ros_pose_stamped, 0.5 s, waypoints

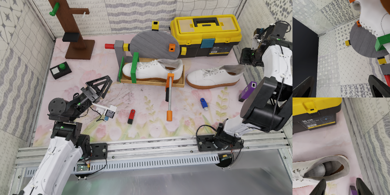R 321 -463 186, 52 -16 -84, -26 -97 2, 50. L 192 155 278, 58 -78 21, 46 10 -88, 88. Camera -192 26 833, 48 -2 -88, -7 -100 -2
right_pose: {position: {x: 0.3207, y: -0.4627, z: 0.1858}, orientation: {x: 0.952, y: -0.123, z: 0.277, w: 0.049}}
right_gripper: {position: 0.0497}
left_pose: {position: {x: 0.1917, y: 0.1552, z: 0.2781}, orientation: {x: -0.061, y: 0.624, z: -0.668, w: 0.401}}
left_gripper: {position: 0.0882}

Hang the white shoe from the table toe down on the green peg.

right_pose: {position: {x: 0.3256, y: -0.4756, z: 0.1591}, orientation: {x: 0.953, y: -0.099, z: 0.286, w: 0.030}}
right_gripper: {position: 0.0500}
left_pose: {position: {x: 0.1928, y: 0.1558, z: 0.2917}, orientation: {x: -0.014, y: 0.597, z: -0.666, w: 0.447}}
left_gripper: {position: 0.0891}
